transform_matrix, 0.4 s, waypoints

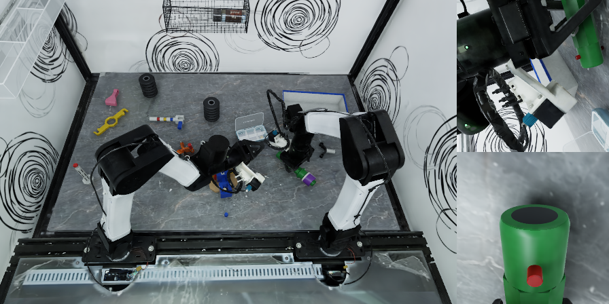R 272 -239 20, -4 -2 -100, 65 -76 -2, 40. L 282 -108 121, 48 -85 -22, 15 32 -94, 30. Camera -196 20 860, 53 -4 -85, -3 -100 3
right matrix: 0.762 0.646 -0.044 0.272 0.646 -0.764 -0.017 -0.239 -0.044 -0.015 -0.999 0.020; gripper: 0.040
left matrix: -0.866 0.149 0.478 0.282 -0.415 0.321 -0.851 -0.108 -0.281 -0.935 -0.216 0.121; gripper: 0.030

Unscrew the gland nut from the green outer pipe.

right matrix: 0.761 0.648 -0.027 0.276 0.648 -0.762 -0.008 -0.237 -0.026 -0.012 -1.000 0.019
left matrix: -0.866 0.149 0.478 0.282 -0.414 0.321 -0.852 -0.108 -0.281 -0.935 -0.216 0.121
